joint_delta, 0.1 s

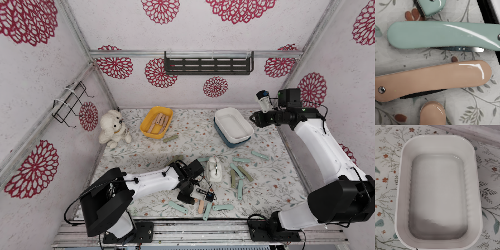R joints 0 90 90 -47 -15 -15, 423 -263 272, 65 25 -71, 35 -94 0, 35. L joints -56 93 53 -38 18 57, 128 29 38, -15 -31 -94, -91 41 1, 41. Camera -58 64 792, 64 -1 -77, -1 -100 1

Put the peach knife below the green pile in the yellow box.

R500500500500500500501 L491524473560484466501
